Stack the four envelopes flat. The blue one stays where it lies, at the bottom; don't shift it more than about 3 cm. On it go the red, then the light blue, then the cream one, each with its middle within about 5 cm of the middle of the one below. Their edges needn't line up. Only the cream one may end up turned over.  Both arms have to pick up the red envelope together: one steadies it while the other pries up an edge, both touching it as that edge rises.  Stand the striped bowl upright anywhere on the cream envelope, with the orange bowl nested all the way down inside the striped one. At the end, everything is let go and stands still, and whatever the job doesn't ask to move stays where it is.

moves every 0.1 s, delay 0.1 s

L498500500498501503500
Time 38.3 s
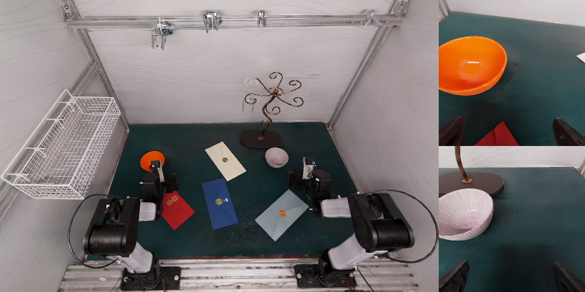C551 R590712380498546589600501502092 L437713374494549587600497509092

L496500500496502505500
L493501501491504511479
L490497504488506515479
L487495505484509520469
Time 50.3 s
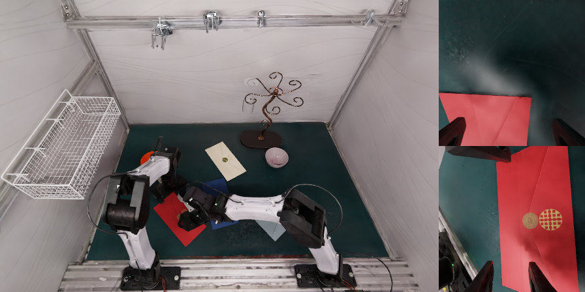C551 R466716319439579502565549558038 L449720351491599495573510568090

R499482481502499507500 L512499487504497499500
R492490485502500508500 L509507493503498499500
R490501488502501506500 L507511497503499499500
R490507491501502505500 L505509503504499498500
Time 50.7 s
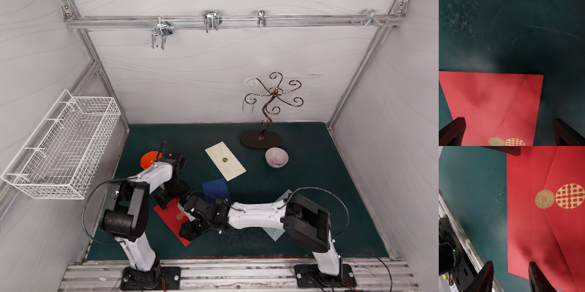C551 R466717312436577499561551561038 L452722345490599495572511568090

R490512494501503503500 L504508506504499498500
R493517498501503501500 L503508504503500497500
R496519499500503499500 L503509502502500497500
R500516501500503499500 L501512496500500497500
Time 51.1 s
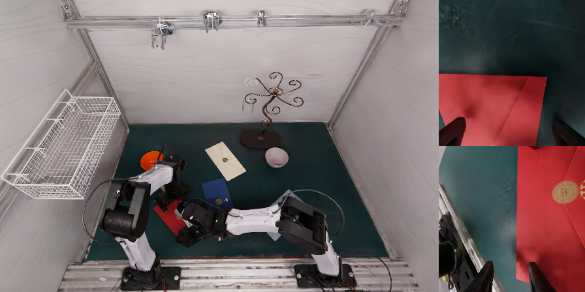C551 R464721308435576499559552562038 L452724345491600497572509568090

R501512502 L500515492498500497500
R503513502500502498500 L499518488496500498500
R506516501500502496500 L499521483493500498500
R507518500499502495500 L496520480492500500495
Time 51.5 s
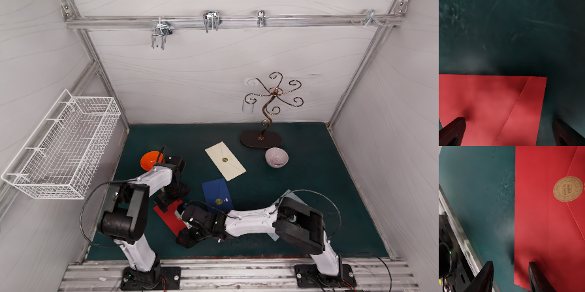C551 R464721308434575499559553562038 L452724345492600500572506569090

R508520499499502494500 L493520476490501501495
R508520499499502494500 L491519475489501501490
R508520499499502494500 L489519473489501502493
R508520499499502494500 L488518472489501502491
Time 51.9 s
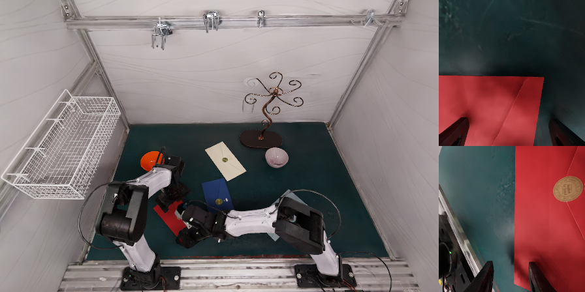C551 R464721308434575499559553562038 L452725346494600502572503569080

R508520499499502494500 L489518473489501502494
R508520499499502494500 L492518476491501500492
R508520499499502494500 L494518479492501499495
R508520499499502494500 L499517485496501495494
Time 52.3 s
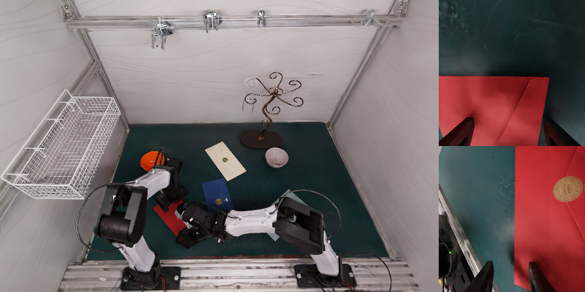C551 R464721308434575499559553562038 L452725345494600502572502569070

R508520499499502494500 L504516490499501491500
R508520499499502494500 L506513492503502486494
R508520499499502494500 L507511494507503483494
R508520499499502494500 L506510492508503481493
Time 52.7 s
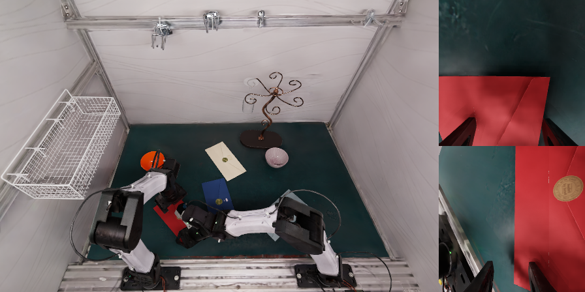C551 R464721308434575499559553562038 L452724345502599510572491569067

R508520499499502494500 L505510490509504481494
R508519499499502495500 L504511488508503482493
R508519499499502495500 L503511485507503483494
R508519499499502494500 L500515481503502487493
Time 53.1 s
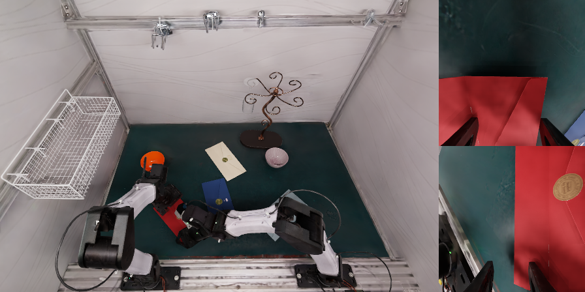C551 R464721308434575499559553561038 L452722345520594526569468565061

R508520499499502494500 L497518477499501490495
R508519500499502494500 L497520477495501495500
R508519499499502494500 L497521477492501498500
R508519499499502494500 L498522477490501500506
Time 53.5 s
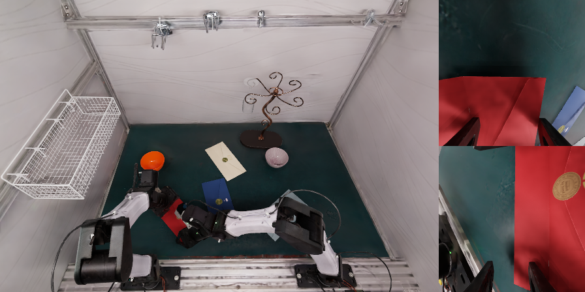C551 R464721308434575499559553561038 L452721345528590533566457562060

R508519499499502494500 L498522477490500501500
R508519499499502494500 L498522477490500501500
R508519500499502494500 L497522477490500501500
R508519499499502494500 L497522477490500501500
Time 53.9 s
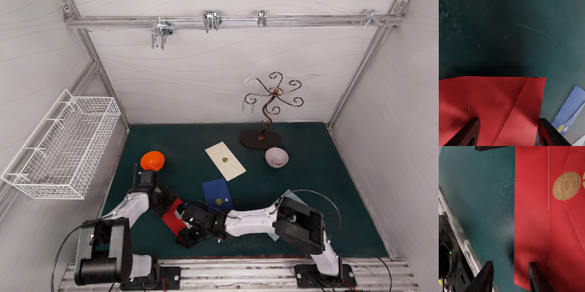C551 R464721308434575499559553561038 L452721345528590534565456562060

R508519499499502494500 L498522477490501501500
R506504499498501497500 L498522477489501501500
R503489499497501500500 L498522478489501501500
R505472500493499504500 L498522477489501501500
R507455502489498508500 L497522477489501501500
R518446514486496514500 L498522477489501501500
R527439530485496521500 L498522477489501501500
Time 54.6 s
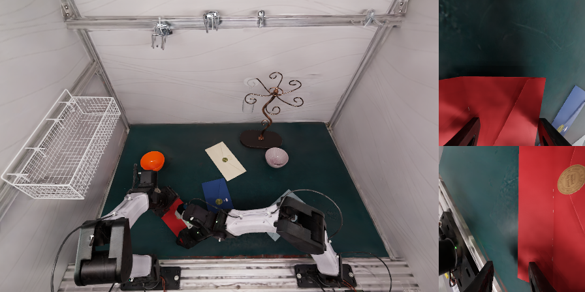C551 R465718308432573492556559558038 L452721345528590534565456562060

R539448548484498525500 L498522477489501501500
R541458556484498529500 L498522477489501501500
R532483544487499526500 L498522477489501501500
R521501530491499522500 L498522477489501501500
